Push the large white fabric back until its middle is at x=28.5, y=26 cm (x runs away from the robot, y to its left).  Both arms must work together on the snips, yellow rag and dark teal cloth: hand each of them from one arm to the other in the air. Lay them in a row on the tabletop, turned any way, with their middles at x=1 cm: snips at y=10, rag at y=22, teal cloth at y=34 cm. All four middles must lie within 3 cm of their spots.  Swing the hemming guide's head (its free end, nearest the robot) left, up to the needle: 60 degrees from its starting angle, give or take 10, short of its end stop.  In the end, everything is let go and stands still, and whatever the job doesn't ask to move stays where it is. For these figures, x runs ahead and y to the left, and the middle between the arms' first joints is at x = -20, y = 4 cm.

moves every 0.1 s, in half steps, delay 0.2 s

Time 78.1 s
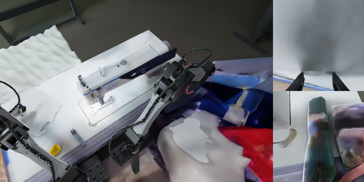C558 R558712403474575561591498541000 L338713325493598480595500469050

R469522421486560500500 L508444495505496496500
R474522422486562500500 L510428488503498495500
R477522424486562500500 L525412476
R477522428486560500500 L531390465
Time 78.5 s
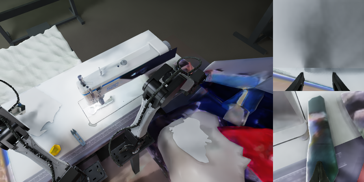C558 R551712394486575565598500522000 L338712326495598481595499469050

R481520440487550499500 L533388464
R471520437487552501500 L538390463
R461520430487554501500 L542404463
R448520422488558504500 L537434471
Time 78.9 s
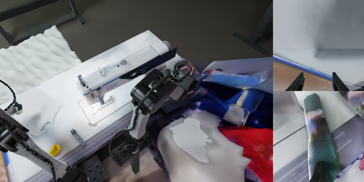C558 R546712387502576566600500497000 L340702322495598481595499470050

R444520420488560504500 L529454481
R446520421488560504500 L519466488
R447520419489562502500 L517470492
R447518419491562504500 L514468492
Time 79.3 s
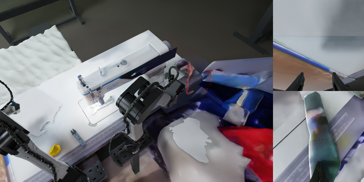C558 R536712378517577562596501472000 L343696319495598481595499469050

R450516418492562502500 L514468492
R458512424492558502500 L510470495
R469508430492554502500 L507474497
R489490443493542500500 L504486500
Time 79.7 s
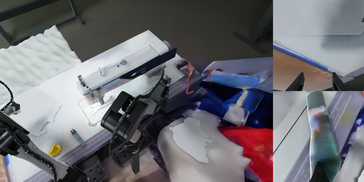C558 R525712370529578556588501452000 L345693318497598481595497470050

R505474458494530498500 L499494502
R515456469495520497500 L495498504
R515442484499514494500 L495500504
R520446498494506501516 L495500504
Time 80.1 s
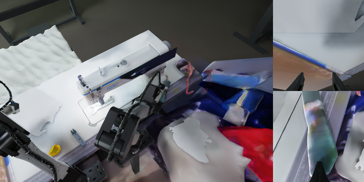C558 R522710364533581548581502441000 L346692317497598482595497470050

R523462501489502510516 L496502502
R525480506481494523534 L496502502
R521490508476488530523 L496502502
R516492512476482534535 L496502502
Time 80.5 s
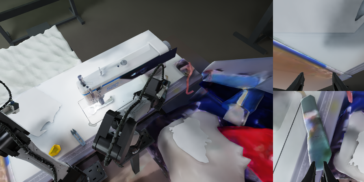C558 R525703365530585544579504439026 L346691318497598482595497470050

R509492513477480533523 L497504501
R502494504485482524512 L497504501
R498496499487484520522 L499504502
R499496497487486520522 L499504502
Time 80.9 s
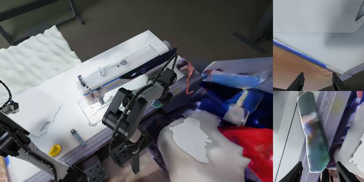C558 R529702369511593534582511443061 L345691318497598482595498470050

R508492503485486519512
R508492503489488514500
R506492499489488514511
R502494497488488516511
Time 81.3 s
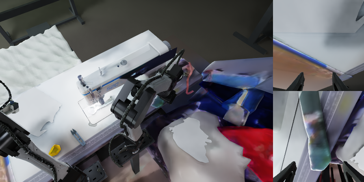C558 R529702370500596529583516446082 L345691318496598482595498470050

R505494496491492511507
R503494492496494507500
R499494487
R501494491
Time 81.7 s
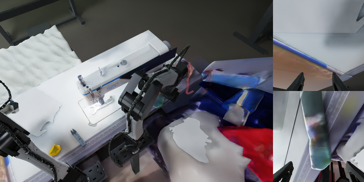C558 R530702372491597523584520449093 L345691318496598482595498470050

R503494495
R505494496
R507494497
R504494498
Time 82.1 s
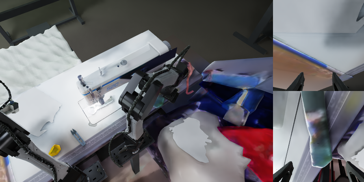C558 R529702371489597522584521450093 L345691318496598482595498470050

R503494499
R503494499
R503494499
R503494499
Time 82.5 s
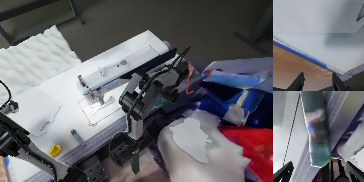C558 R529702370489597522584521450093 L345691318496598482595498470050

R503496499
hold
hold
hold
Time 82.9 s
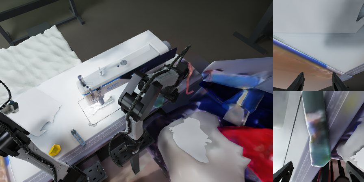C558 R530701371490597523584521450093 L345691318496598482595498470050

R503516507498492499500
R506532513498482499500
R507546519498476499500
R509558523500476500500
R507558519500482500500
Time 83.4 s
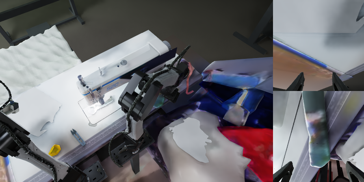C558 R530703371489597523586520453093 L345691318496598482595498470050

R506554516503488499500
R501554510503492499500
R495556504
R491550499
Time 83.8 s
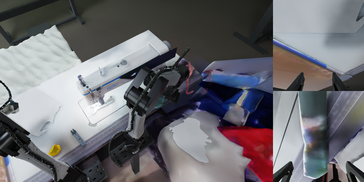C558 R532709373489597522590519460093 L345691318496598482595498470050

R499538497498498503495
R505528496498498503495
R509524494
R510522492497500505493
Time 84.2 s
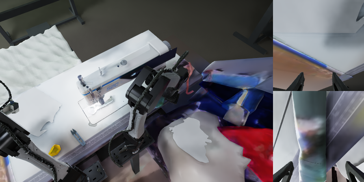C558 R533713373489597522591519462089 L345691318496598482595498470050

R513518494498500503495
R512516496
R508514498
R503516499500498504495
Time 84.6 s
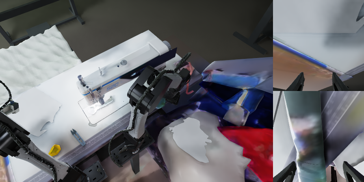C558 R535714372489597522590519461083 L345691318496598482595498470050

R497516501497498505495
R496516502497498505492
R494516501498498506492
R493516500498498506492
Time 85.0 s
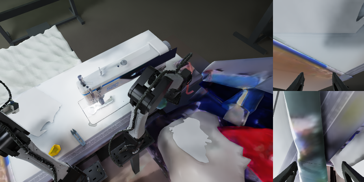C558 R536714372490597522590518461077 L345691318496598482595498470050

R493516500497498505492
R494510501500500504492
R497504501499500502492
R500504500500500500492
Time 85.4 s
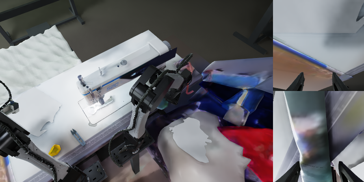C558 R535715372487597522590521462064 L345691318496598482595498470050

R501504498498500499492
R504506498498500496492
R505506496498500496492
R505506496498500496492
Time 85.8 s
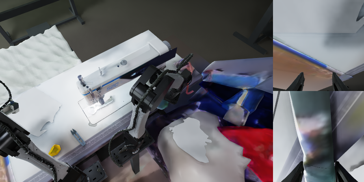C558 R535715372485596523590523462055 L345691318496598482595498469050

R506506494498502496492
R505506496498500496495
R505506496498500496495
R505506496498500496506
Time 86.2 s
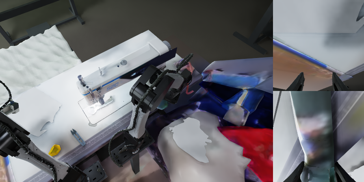C558 R534715373485596523590523462052 L345691318496598482595498469050

R505506496
R505506496
R505506496
R505506496
R505506496
R505506496
R505506496
R505506496
R505506496
R505506496
R505506496
R505506496
R505506496
R505506496
R502492497 L495504511508496505500
R499478497498500499500 L491508525514492511500
R499464497 L487508546526486519500
R498450496 L480498565538482526500
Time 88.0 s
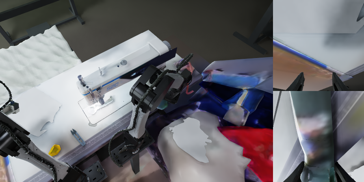C558 R535715373485596523590523462052 L345693318497598482595498470050

R490426496502502501500 L475484581548480533504
R485404498504502500500 L470470592556480538500
R475384498507510493500 L469460589557480536506
R466378497508516488500 L470456585555482533500
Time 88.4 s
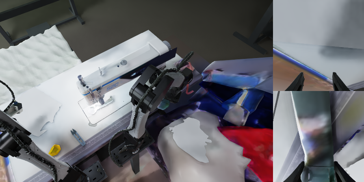C558 R536712372488597520590519462051 L345699322492599491597506477052

R457386494507520485500 L471456579550484529500
R455392488507524485500 L475454577549486527500
R458396480510528485500 L480450573548488526500
R458394476511530483500 L482446574550490525500
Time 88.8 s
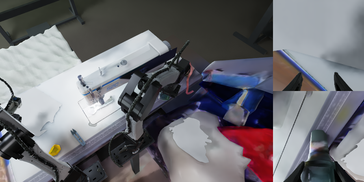C558 R533696372497597523590513458051 L344700331481598508597519487056

R468422480509524489500 L480444561541492521500
R465426477512520493500 L483440560543492522505
R463424476514520492500 L485438561544492521505
R452408474521518490500 L492438561546494520500
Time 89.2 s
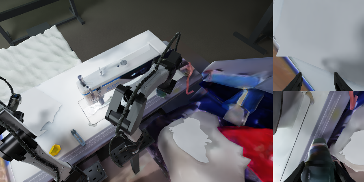C558 R528684370509596527586506449051 L344700337475595520596527495057

R460418481520514491500 L488436556542496520500
R460418484521510492500 L488432556542496520500
R458418488520506494500 L491430558545496519500
R448408488523502493500 L496428562548496521500
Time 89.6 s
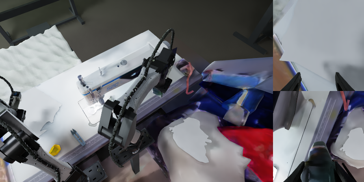C558 R523673367518593533582504444051 L345699341470590531595531502061

R460418489522502495500 L494430553542498520500
R456420487524498496500 L493424555545498519505
R452422486523492498500 L493418555548498518505
R439412487525486497500 L501416558551498521500
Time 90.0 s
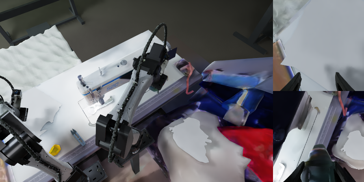C558 R518664367521589541583505445051 L346698345467585540594533508062

R453422489524488499500 L500420552543500518500
R446428487523486501500 L501414550545500519500
R439434485521484504500 L502410549548502518500
R423426487525476506500 L510410547552502519500
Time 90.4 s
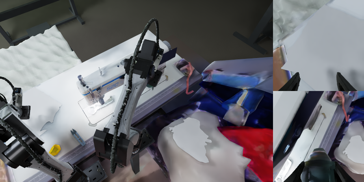C558 R511653366521584551587508452051 L348695349463577551593535514065

R442434487523484505500 L506412546546502517500
R437440491521482508500 L508406548548504518505
R426446498519478512500 L512402545549504517505
R412442501517472513500 L521400542553506517500
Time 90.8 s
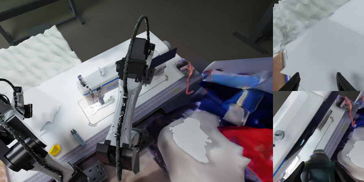C558 R503646366515580558592511461051 L351693352461570560592535519066

R433452498516482512500 L514406537544506516500
R433458498512482515500 L517402537546506517500
R426464498511480516500 L521398535549508517500
R409458501512474519500 L532396532551508516500
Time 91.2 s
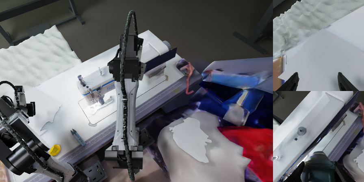C558 R491640367504577564596516475051 L354689355460560570591533524069

R433462498511482516500 L523402531544508516500
R433462493508484517500 L525396528546510517505
R428458487510482518500 L530394524549510517505
R409454483510474521500 L542394520551512516500
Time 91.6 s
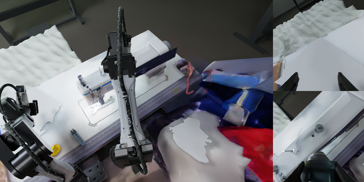C558 R480638368493577564597520487051 L359685356461551577591531526070

R434460484507482519500 L532400520544510516500
R436462478505484518500 L536396518546512517500
R428462471504482519500 L542394512549514517500
R413460461503474521500 L553392506551516516500
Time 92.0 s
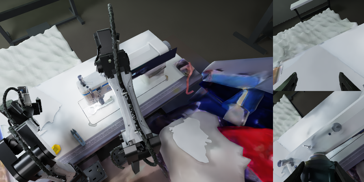C558 R469635368481575563597525499051 L364681357463540584592529527073

R439464469503484518500 L541398510544514516500
R440470471500488519500 L545394507546514517505
R433474471496490517500 L551394502547516516505
R417474466494486517500 L565396491550518515500
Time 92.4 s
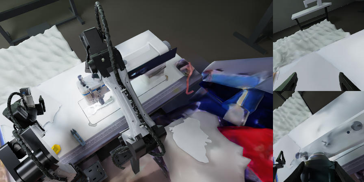C558 R457632365470574560595530511051 L370676357466528590593526527074

R441474474498492515500 L550400496542516515500
R444480483494500513500 L555398492543516518500
R439484487492504512500 L561398486544518516500
R420486492491502511500 L575402479547522516500
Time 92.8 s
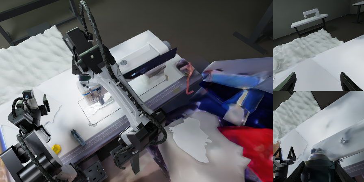C558 R445632362463576553593533517051 L377672355471515594594523525078

R443490492492504509500 L559408485540518516500
R446494496490510508500 L562406480541520517505
R442496501490514508500 L569406473541520517505
R429500504487516506500 L583408463544522516500
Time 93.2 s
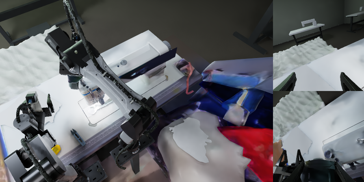C558 R432635362464580548593533515051 L386666353478502597595521521080

R448502503490512505500 L568416472538520515500
R453508496492514502500 L557418474535518515500
R452510491494516501500 L548424476533516516500
R440510490494516501500 L552432474531514515500
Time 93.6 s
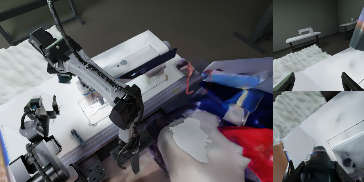C558 R421639364468584545595532508051 L394662349485491598597520516082

R454510494494516501500 L546436477528512515500
R464508496496514502500 L534440484525510513500
R473498494498512503500 L522444488520506513500
R471492493500510504500 L516450489517504511500
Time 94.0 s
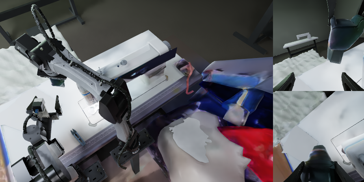C558 R412644364473586543596529502051 L399659347489485598597520513082

R473494494500508504500 L515456491515504510500
R485494493501506503500 L515458491515504510500
R490490494501504503500 L514462492514504509500
R492484495501504506500 L513466491512504510500
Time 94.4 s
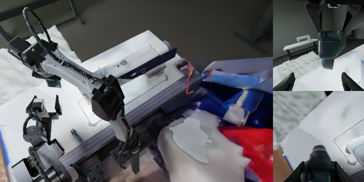C558 R407646364475587543596528499051 L399657346490482598597521513082

R488484497501502506500 L509474494509502508500
R487488494 L505486496505502503500
R484488495 L500496500
R484488495
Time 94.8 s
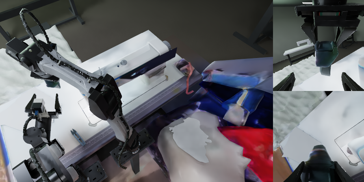C558 R404648365477587544596527497051 L401653346493476597596524513082

R489484495501502506500 L497504501
R494482494501502506500 L497504501
R498480492503502507500 L497504501
R501480491501502506500 L497504501
